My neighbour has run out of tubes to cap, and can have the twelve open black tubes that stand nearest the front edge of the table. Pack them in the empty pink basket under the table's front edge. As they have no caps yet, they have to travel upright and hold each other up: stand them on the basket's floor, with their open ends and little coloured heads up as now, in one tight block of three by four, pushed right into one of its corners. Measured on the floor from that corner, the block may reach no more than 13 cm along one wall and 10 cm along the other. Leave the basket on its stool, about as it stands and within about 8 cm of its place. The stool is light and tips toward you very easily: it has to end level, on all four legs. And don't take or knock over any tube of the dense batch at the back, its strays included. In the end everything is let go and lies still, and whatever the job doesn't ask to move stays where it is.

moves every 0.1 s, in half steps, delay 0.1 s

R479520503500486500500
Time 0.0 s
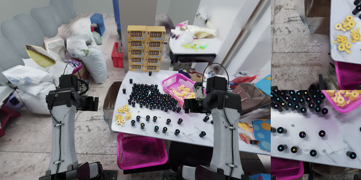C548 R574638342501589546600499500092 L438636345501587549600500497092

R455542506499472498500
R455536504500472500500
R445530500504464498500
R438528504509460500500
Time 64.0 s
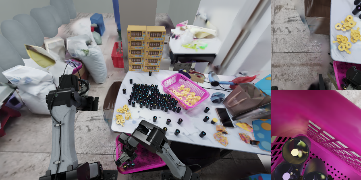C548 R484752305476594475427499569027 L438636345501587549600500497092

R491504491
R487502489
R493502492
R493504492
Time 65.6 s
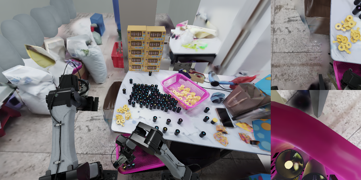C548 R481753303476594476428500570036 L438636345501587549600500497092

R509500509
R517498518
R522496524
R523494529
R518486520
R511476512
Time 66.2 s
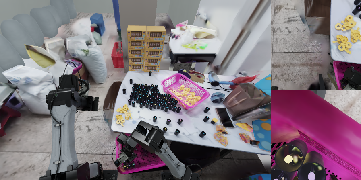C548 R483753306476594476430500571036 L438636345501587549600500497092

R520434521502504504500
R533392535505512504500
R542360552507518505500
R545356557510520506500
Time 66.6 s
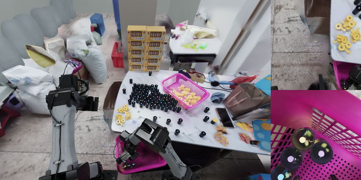C548 R488744308478594475433504574036 L438636345501587549600500497092

R557372553509520504500
R565384549507518501500
R573392549506518499507
R573394554509516500507
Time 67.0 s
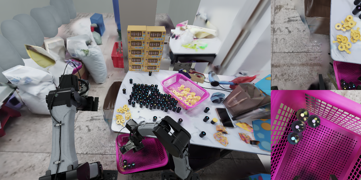C548 R497724315476595479443504582037 L438636345501587549600500497092

R570396565513516502514
R568394574516516505511
R563408573516512505515
R562422567515510506511
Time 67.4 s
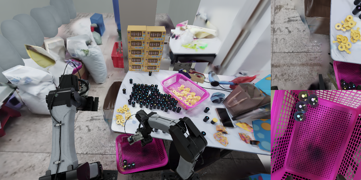C548 R510710323477596482455506589055 L438636345501587549600500497092

R557434558514506504505
R563444557513506502500
R564448558513506502500
R567452559513506502500
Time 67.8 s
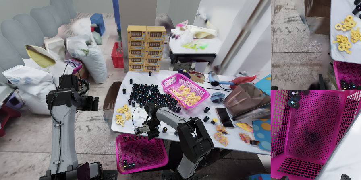C548 R521702332476596485463505593062 L438636345501587549600500497092

R565466556513506502500
R558478548512504500500
R550488537509502500500
R541494530
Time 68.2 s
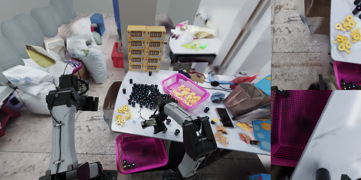C548 R530699340475596491470501595062 L438636345501587549600500497092

R536496524504500498500
R531498519
R527498515
R524498514502500499500
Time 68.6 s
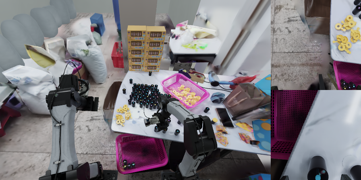C548 R535699344475597493472500596062 L438636345501587549600500497092

R521500514
R522500515
R522500515502500499500
R518498513
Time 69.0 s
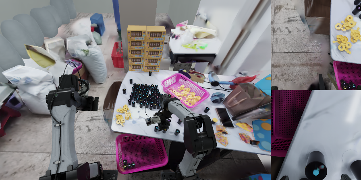C548 R537700345476597492473501596062 L438636345501587549600500497092

R513494511
R509494509
R509494509
R508494507
R508494507
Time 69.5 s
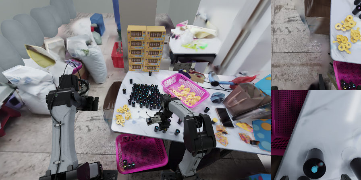C548 R538700346476597493473501596062 L438636345501587549600500497092

R507494505
R504496503
hold
hold
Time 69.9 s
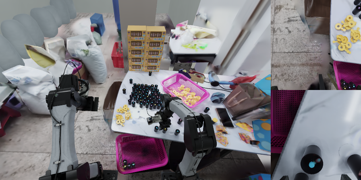C548 R539700347476597494473499596062 L438636345501587549600500497092

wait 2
R496510493
R492518489
R489524481
R491526475
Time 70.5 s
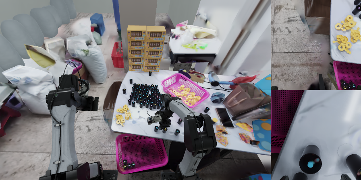C548 R539700347476597495472498596062 L438636345501587549600500497092

R491526475
R490524482
R491526484
R494528485
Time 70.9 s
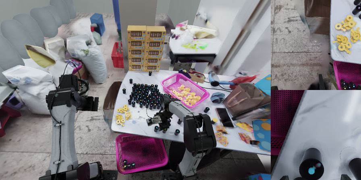C548 R539702347476597495472498596062 L438636345501587549600500497092

R495530482495502498500
R494526481493502499500
R496522480493502499500
R494518481493502499500
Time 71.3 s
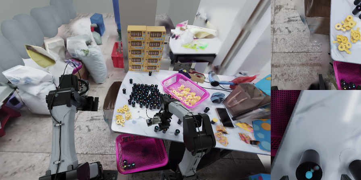C548 R539704347476597495472497596062 L438636345501587549600500497092

R494516481496502500500
R494516481
R494516481494502501500
R494510485
R496504493
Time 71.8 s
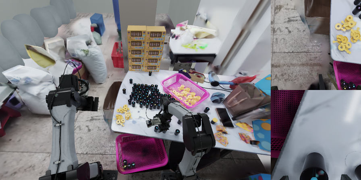C548 R538706345476597494472499596062 L438636345501587549600500497092

R497502495
hold
hold
hold
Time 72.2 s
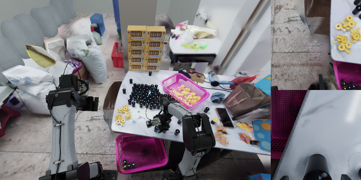C548 R538706344476597493473500596062 L438636345501587549600500497092

hold
hold
hold
hold
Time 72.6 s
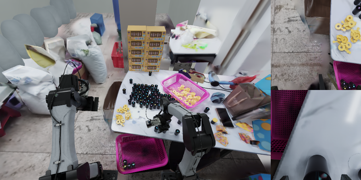C548 R538706344475597493473500596062 L438636345501587549600500497092

R500500500502500499460
R500500500502500499460
R500500500499500498477
R500498500499500498491
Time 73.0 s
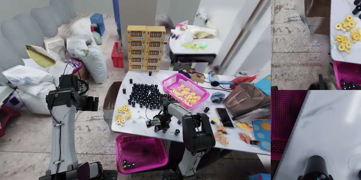C548 R538707344475597493473500596027 L438636345501587549600500497092

R501498502502500499492
R502498504502500499492
R503478501
R503458501
R478452489504492500490
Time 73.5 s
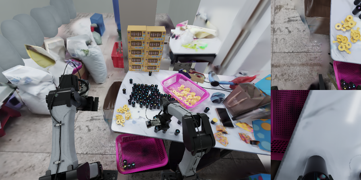C548 R538706343476597491473502596027 L438636345501587549600500497092

R452448487512484500490
R437450477512480500490
R435462469510482501490
R437474464507482501490
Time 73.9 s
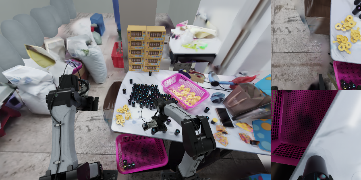C548 R530702338477597489463502593027 L438636345501587549600500497092

R439480460504484500490
R439498456503484501490
R440510458503484501490
R443516458503484501490
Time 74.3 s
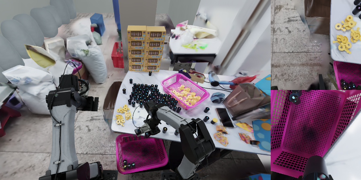C548 R519701331478597487452501588027 L438636345501587549600500497092

R445526462503482501490
R449540464502482499490
R453552464499482498490
R462568464495482496490
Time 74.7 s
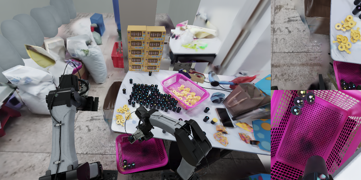C548 R508705325478597487441497581027 L438636345501587549600500497092

R467574465495482496490
R471574468497482495490
R473574467497482495490
R475578466497480495490
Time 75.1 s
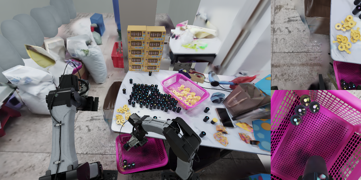C548 R500716320480597485433498574027 L438636345501587549600500497092

R480578468497480495490
R484576467497480495490
R488566470498480496490
R492556473498482496490
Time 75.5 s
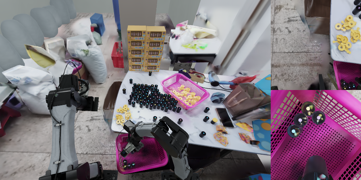C548 R495728315482597482426499567027 L438636345501587549600500497092

R494548476499484498490
R495540482501486497490
R501530486499488498490
R502526487499490498490
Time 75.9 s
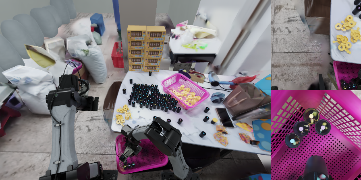C548 R493734311483597481422499562027 L438636345501587549600500497092

R501524490501490497490
R500526488499490498490
R500526488499490498490
R501524490501490497490
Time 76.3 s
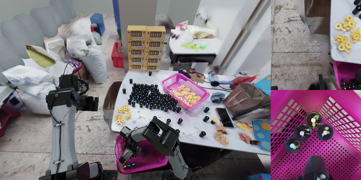C548 R492737310484597480420499560027 L438636345501587549600500497092

R500524488501490497490
R501518493501492497490
R504514495501494497490
R504512500
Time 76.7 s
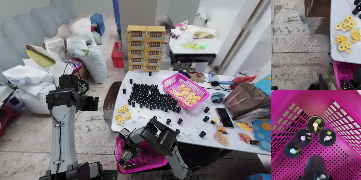C548 R491739308485597479419500558027 L438636345501587549600500497092

R505510502
R505510502
R505510502
R504508503
R503506501
hold
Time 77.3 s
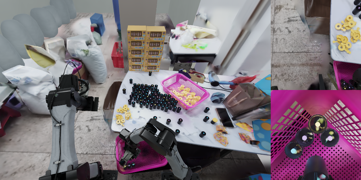C548 R492740308486597479418500557027 L438636345501587549600500497092

hold
hold
hold
R498522496
R497544495
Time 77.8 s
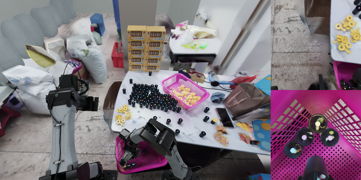C548 R492740308486597480417499556027 L438636345501587549600500497092

R501538490
R506536490
R502532495
R502532495
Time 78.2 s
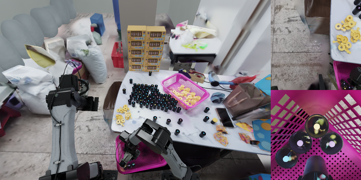C548 R491747308485597480417499556027 L438636345501587549600500497092

R501530490
R498524492
R498516492
R495508491
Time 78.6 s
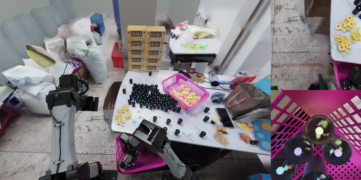C548 R491752307486597480416499555027 L438636345501587549600500497092

R488502491
R487500489
R484500491
R482500492
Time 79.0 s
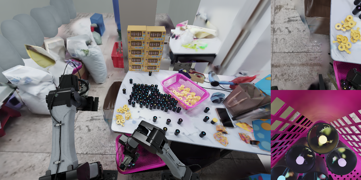C548 R491753305487597479416500554027 L438636345501587549600500497092

R483498498
R485496501
R486496503
R487496505
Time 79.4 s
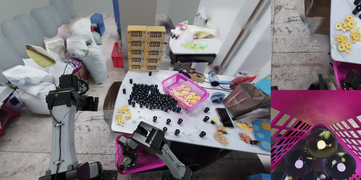C548 R490753304487597480416501554027 L438636345501587549600500497092

R487496505
R487496505
R490496503
R494498501
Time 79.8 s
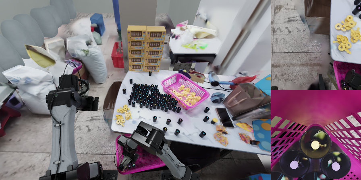C548 R489753305487597480417500556027 L438636345501587549600500497092

hold
hold
hold
hold
R499500498498498501514
